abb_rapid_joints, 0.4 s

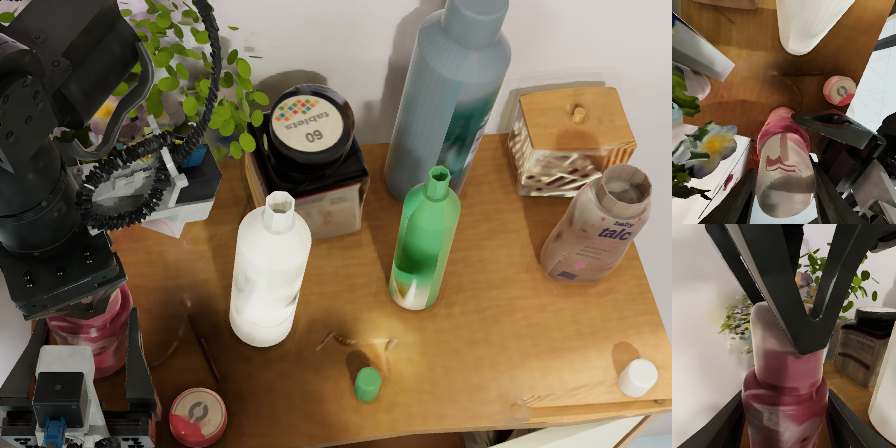R joints 78 163 97 86 58 -17, 256 232 71, 93 32 19, 32 -95 0, 61. L joints -13 85 66 -65 5 35, 263 233 134, 9 -10 -99, -75 -66 0, 47. Camera -9 13 759, 51 9 -85, 29 -95 8
T_ROB_R: MoveAbsJ [78.4,162.7,97.3,86.0,58.1,-17.5], vmax, fine, tool0;
T_ROB_R: g_MoveTo 61.4;
T_ROB_L: MoveAbsJ [-13.4,84.6,66.3,-65.3,4.5,35.3], vmax, fine, tool0;
T_ROB_L: g_MoveTo 47.2;

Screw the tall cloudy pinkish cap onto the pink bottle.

T_ROB_R: MoveAbsJ [78.2,162.7,97.2,86.0,58.4,-17.2], vmax, fine, tool0;
T_ROB_R: g_MoveTo 43.7;
T_ROB_L: MoveAbsJ [-12.0,89.3,69.7,-69.8,5.5,60.0], vmax, fine, tool0;
T_ROB_L: g_MoveTo 42.7;
